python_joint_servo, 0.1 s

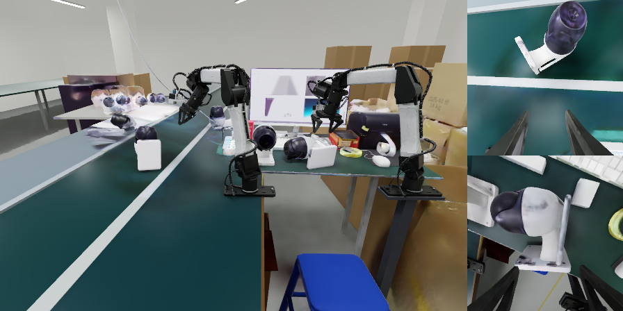R joints 43 105 98 -71 -1 24, 282 -40 168, 15 16 -97, 34 -94 -10, 88. L joints 37 106 105 -70 -29 -42, 278 622 209, -6 57 -82, 99 -7 -12, 53. Camera -857 344 489, 93 3 -37, 3 -100 0
right.servo_j([0.751, 1.824, 1.709, -1.231, -0.017, 0.421])
right.gripper.move(0.088)
left.servo_j([0.643, 1.845, 1.825, -1.214, -0.511, -0.732])
left.gripper.move(0.053)

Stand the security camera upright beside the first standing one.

left.servo_j([0.778, 2.023, 1.989, -1.167, -0.581, -0.906])
left.gripper.move(0.054)
